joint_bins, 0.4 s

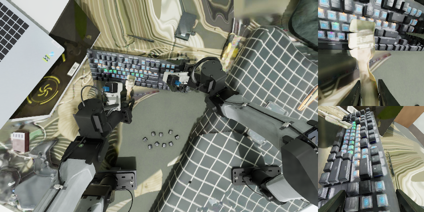R joints 30 134 70 37 -28 -43, 443 54 83, 43 80 -40, 86 -24 45, 75. L joints -6 89 31 5 20 -7, 326 206 94, 52 -40 -75, -20 -92 34, 26. Camera 317 99 605, -3 -1 -100, -3 -100 1

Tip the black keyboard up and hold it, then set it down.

128 128 128 128 128 128 172 161 142 138 116 141 160 0
